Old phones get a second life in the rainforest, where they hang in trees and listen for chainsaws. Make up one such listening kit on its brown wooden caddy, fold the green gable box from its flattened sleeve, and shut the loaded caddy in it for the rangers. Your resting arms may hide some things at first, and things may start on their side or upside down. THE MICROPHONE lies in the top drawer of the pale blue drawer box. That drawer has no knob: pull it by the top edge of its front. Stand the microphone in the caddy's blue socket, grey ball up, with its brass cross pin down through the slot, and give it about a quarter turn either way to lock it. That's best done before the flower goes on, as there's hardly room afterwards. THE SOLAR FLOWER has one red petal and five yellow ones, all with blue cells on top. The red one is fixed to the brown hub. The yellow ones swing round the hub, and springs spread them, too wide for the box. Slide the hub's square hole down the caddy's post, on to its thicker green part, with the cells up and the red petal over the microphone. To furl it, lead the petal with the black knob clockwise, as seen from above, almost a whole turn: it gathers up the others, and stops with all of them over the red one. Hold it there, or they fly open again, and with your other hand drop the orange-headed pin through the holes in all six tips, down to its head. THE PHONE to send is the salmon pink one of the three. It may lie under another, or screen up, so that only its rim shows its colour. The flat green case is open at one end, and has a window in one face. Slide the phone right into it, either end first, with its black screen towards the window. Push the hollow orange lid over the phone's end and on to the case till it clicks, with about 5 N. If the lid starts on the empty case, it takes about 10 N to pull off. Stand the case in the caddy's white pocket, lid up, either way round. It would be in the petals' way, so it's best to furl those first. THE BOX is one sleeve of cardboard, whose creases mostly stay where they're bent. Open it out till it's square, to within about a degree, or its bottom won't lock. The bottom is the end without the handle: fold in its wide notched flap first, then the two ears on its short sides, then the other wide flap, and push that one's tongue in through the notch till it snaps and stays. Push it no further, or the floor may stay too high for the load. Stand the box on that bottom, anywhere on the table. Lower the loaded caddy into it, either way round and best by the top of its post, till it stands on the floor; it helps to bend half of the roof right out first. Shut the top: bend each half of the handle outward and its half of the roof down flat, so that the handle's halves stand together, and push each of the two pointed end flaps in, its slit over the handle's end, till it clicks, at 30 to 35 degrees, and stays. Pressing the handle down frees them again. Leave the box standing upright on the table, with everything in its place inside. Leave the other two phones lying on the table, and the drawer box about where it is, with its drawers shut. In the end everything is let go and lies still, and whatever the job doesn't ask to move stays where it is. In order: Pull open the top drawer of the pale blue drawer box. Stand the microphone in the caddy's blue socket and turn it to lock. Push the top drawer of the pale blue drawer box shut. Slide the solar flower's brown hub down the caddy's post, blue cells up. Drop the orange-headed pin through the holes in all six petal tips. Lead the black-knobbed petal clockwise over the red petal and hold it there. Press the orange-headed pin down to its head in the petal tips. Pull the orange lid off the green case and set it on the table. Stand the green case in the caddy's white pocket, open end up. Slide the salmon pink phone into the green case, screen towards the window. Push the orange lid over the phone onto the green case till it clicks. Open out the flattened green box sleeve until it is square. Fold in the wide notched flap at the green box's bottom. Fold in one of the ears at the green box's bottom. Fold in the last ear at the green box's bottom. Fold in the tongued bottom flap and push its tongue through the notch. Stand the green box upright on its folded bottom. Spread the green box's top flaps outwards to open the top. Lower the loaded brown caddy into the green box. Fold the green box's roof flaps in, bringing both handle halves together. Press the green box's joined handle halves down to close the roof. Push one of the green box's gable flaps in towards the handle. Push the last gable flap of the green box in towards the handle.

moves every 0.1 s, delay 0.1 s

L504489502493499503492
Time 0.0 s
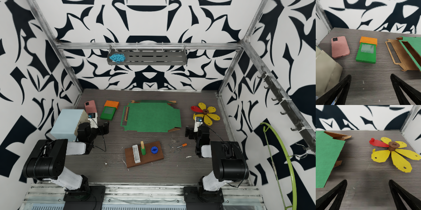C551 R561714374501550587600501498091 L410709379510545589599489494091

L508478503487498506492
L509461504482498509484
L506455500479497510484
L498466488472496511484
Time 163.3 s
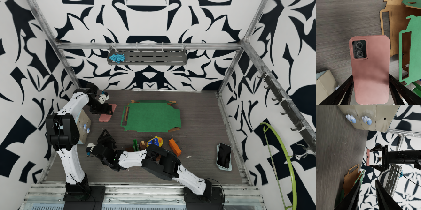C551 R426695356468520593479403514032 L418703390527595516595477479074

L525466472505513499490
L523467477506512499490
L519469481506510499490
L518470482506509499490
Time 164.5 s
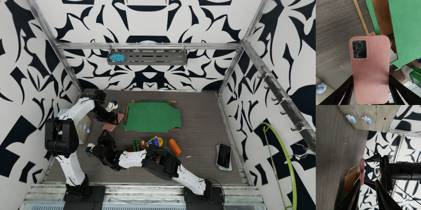C551 R426695356468520593479403514032 L430703374528596504589476462074

L507470496507504499490
L505470497507503499490
L505470498507503499490
L505470498507503499490
L504470498507503499490
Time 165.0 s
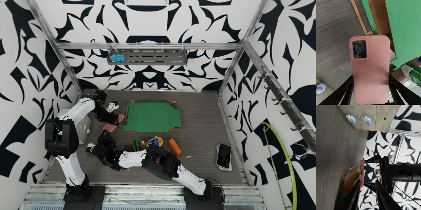C551 R426695356468520593479403514032 L431703373528596503588476460074

L504471499507502499490
L503477501506501499490
L502485503505500499490
L501494504
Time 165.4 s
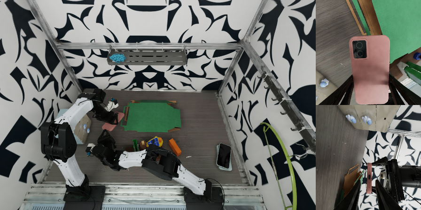C551 R426695356468520593479403514032 L431697372529596507587477457074

L500499503
L500500503
L501500503
L500500503
L500500503
L500500503
L500500502
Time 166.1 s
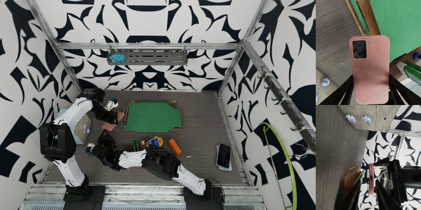C551 R426695356468520593479403514032 L432696372529595508587477457074

hold
hold
hold
hold
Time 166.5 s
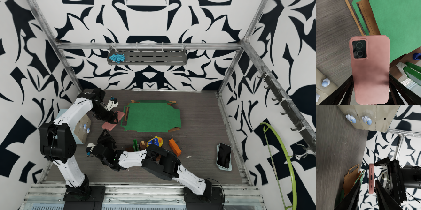C551 R426695356468520593479403514032 L432696372529595508587477457074

R497498508502499502500
R495496514503498503500
R494495515503498503500
R492495515503497503500
R489492512502497504500
R488493510502497503500
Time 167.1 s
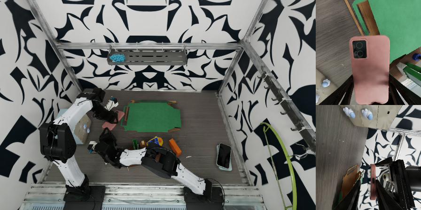C551 R427696360468519593479403512032 L432696373529595509587477457074

R488492510501497503500
R488492509501497503500
R489492507501498503500
R490494507501498503500
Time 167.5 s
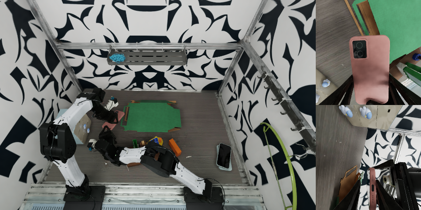C551 R425696363468518593480403512032 L432696373529595509587477457074

R491496506501498502500
R492496505
R493494503
R493492502501498502492
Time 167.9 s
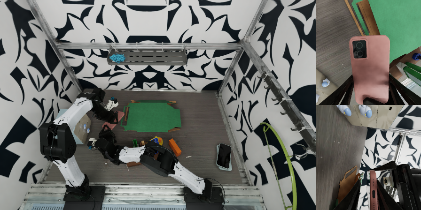C551 R425696365468518593480403512032 L432696372529595508587477457074

R493492501501498502492
R493492501501498502484
R493494500500498502485
R494496500500498501487
